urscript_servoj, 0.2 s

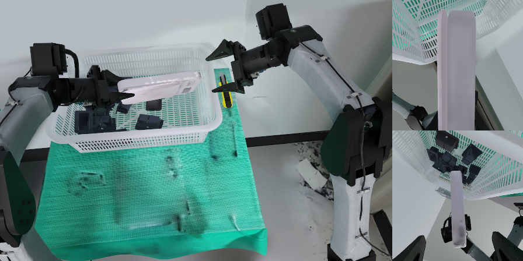R joints 14 124 122 -54 -53 99, 465 -56 254, 13 86 -50, -88 -13 -45, 83. L joints -1 103 85 -31 59 -106, 435 160 250, 32 -87 -38, 88 13 45, 29. Camera -86 29 815, 56 -4 -83, -7 -100 0
servoj([0.2384, 2.1665, 2.1218, -0.9355, -0.9281, 1.7209]) # right
rq_move(26) # right
servoj([-0.0132, 1.8020, 1.4890, -0.5399, 1.0383, -1.8485]) # left
rq_move(174) # left

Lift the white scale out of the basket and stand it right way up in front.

servoj([0.2387, 2.1675, 2.1235, -0.9355, -0.9282, 1.7210]) # right
rq_move(30) # right
servoj([-0.0132, 1.8034, 1.4820, -0.5317, 1.0383, -1.8569]) # left
rq_move(241) # left
